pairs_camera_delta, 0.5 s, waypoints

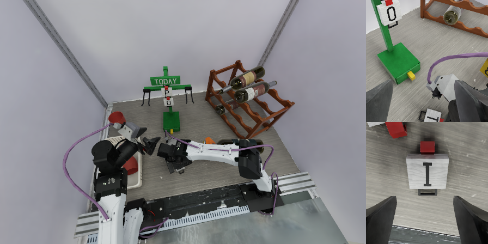R -19 242 762, -10 37 92, 91 -35 24, 69. L -135 48 588, 58 -64 51, 82 48 -32, 72. Camera 824, -1 -54 -84

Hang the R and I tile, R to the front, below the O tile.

R: position x=+2 y=+17 z=+25 rotation rx=-0.1 ry=+0.8 rz=-0.5 grip=+1 | L: grip=-1
